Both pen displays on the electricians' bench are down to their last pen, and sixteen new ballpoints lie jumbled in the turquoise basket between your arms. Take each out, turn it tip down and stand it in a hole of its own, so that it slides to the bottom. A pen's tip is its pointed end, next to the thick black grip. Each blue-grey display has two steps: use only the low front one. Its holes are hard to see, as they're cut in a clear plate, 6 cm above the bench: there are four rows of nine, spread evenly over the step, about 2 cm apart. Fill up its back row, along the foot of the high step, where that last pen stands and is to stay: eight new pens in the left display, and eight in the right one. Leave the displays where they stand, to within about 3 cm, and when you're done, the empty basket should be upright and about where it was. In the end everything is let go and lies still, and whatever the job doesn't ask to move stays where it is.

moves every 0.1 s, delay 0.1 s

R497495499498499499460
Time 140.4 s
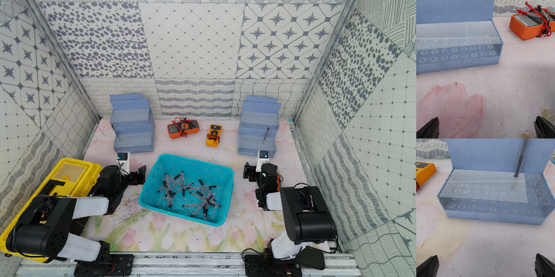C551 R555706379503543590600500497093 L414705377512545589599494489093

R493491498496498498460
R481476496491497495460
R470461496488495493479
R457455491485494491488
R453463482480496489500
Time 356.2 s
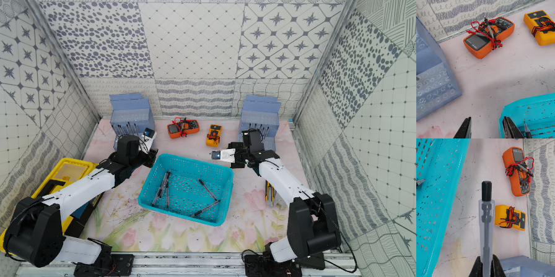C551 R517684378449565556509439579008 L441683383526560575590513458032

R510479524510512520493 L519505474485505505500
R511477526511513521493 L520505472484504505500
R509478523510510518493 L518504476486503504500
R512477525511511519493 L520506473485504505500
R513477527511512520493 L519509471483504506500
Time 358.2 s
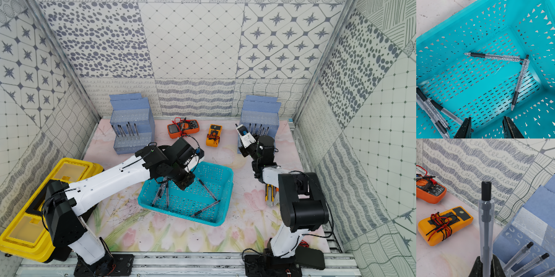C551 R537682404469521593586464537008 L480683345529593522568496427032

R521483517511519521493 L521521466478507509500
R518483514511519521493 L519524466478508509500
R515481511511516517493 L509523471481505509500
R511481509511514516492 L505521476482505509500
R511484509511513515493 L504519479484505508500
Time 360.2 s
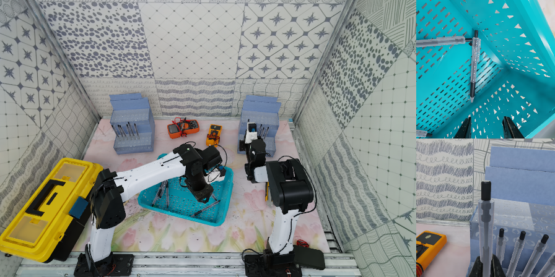C551 R545686412498509600600494502008 L493694331518597484555476420032

R501482503508501502493 L494508493494501505500
R501487502506501502493 L494505495496501503500
R501492501503500501493 L496501498
R500497501
hold
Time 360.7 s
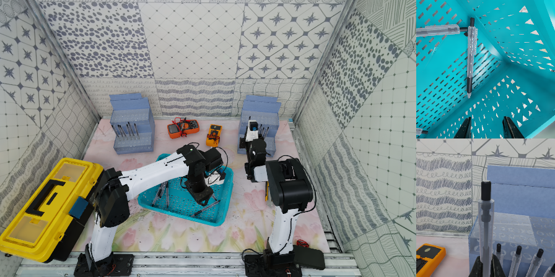C551 R545681413499501600600495501008 L492697329514597479555474420032

hold
R500502500
R500502500
R500502500
R500502500
R500502500
R500502500
R500502500
R500502500
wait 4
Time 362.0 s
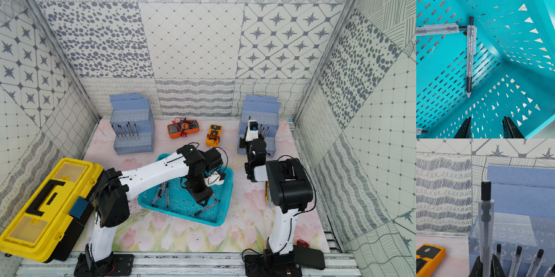C551 R545682413499502600600495501008 L492697329514597479554474420032

hold
hold
R497499501 L502503502502500498485
R494499503501499500493 L505507505503501495485
R494500508502498499493 L507521507505502492492
R493502511502497499493 L509531509507503489500
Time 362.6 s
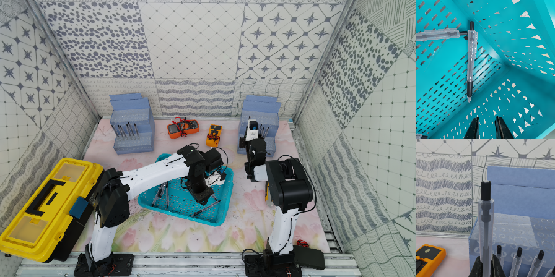C551 R545681414499502600600495501008 L492700329516597480553474419018

R493502513502496499493 L513534511509504486500
R496500515503496499493 L517531512509504486500
R499498518504495498493 L519527513509503486500
R500503515504495498493 L517520511507502489500
R503509511504496498493 L513516508505501492500
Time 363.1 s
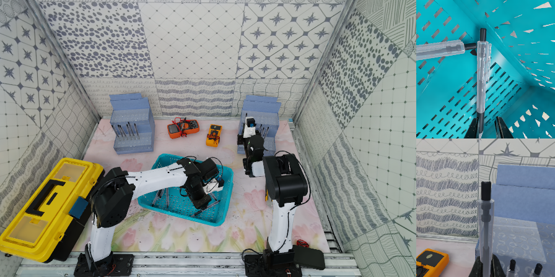C551 R542683421493500600600495507008 L493716331524596485548475416018

R506510505503498498493 L509509505503501494500
R506508501503499498493 L506507502501501496500
R507499499504499499493 L502506500
R508495499505500499493 L501504499
R507495499504500499493 L500505497
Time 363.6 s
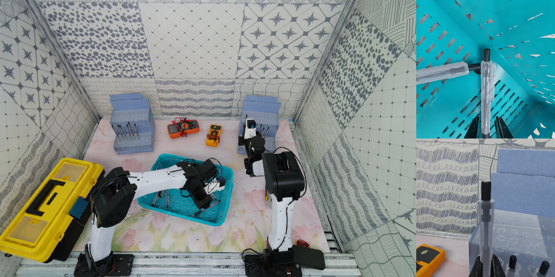C551 R544687422491500600599494509008 L496717333529595488547475415018

R505498498 L499505497
R503499498 L500510495
R503499498 L501515495
R503500498 L502515495
R503501498 L503514496
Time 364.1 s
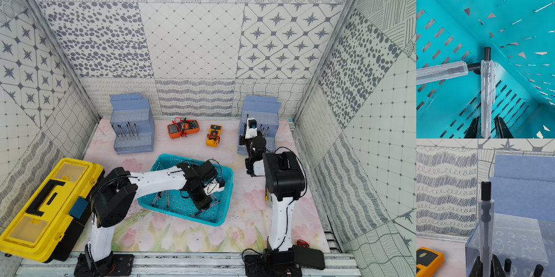C551 R545686422491498600599494509008 L496719333529595488547475415018

R503506498 L502511497
R502511498 L502509497
R501518498 L501508497499500501482
R500521498 L500508497499500502482
R500522498 L500507496499500502495
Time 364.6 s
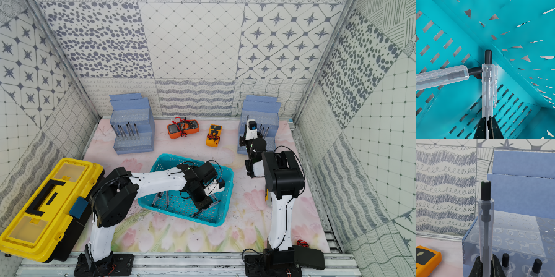C551 R545690423491497600599494508008 L496719333531594488546474415000

R499521498 L499507496
R500515498500500500514 L499494496
R500509498501500500510 L499482496
R499502498501500500508 L499468497
L501454498
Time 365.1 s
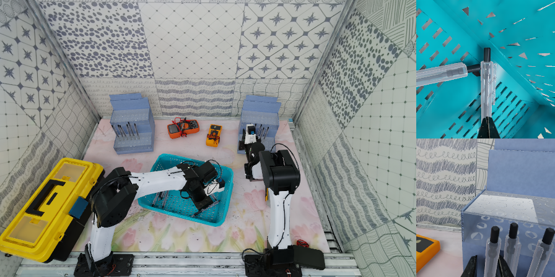C551 R546696422491498600599494508018 L496718332529595487546474415000

L501452499
R500503496 L499447497
R500503494 L497443496
R500503494 L497450497
R501498485497500499500 L496460497
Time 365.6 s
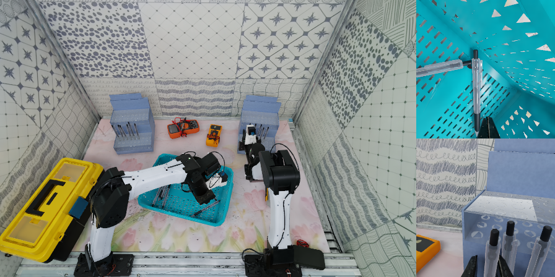C551 R546697421491498600599494508018 L498704333528595486546474415000

R502493478496500499500 L495471496
R502489479 L495478496
R501475485497500500500 L498479497
R501473489496500500500 L500480499502499498500
R501478488493500499500 L501480500502499497500
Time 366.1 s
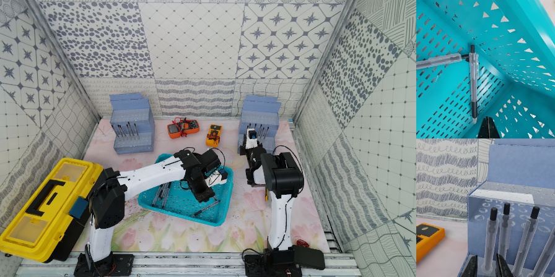C551 R546695414491503600599493509018 L496701332526595485546474415000

R501485489492500499500 L502480500503499497500
R501493490491500499500 L502480500503499497500
R502498490490500499500 L502482500503499497500
R501499491492500499500 L501487501502499498500
R502496491493500499500 L500495501
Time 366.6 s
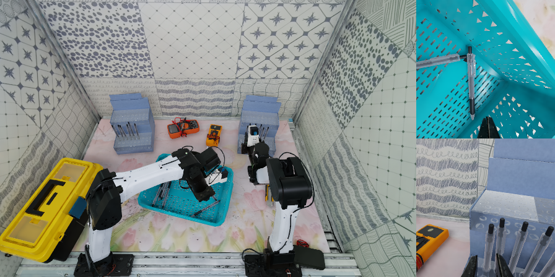C551 R546690411491510599599493509018 L497696332530595487546474415000

R501493492493500499500 L499502501
R501492492494500499500 L499504501
R501492494495500500500 L499504501
R501496495497500500500 L499503501
R501499496497500500500 L500503500
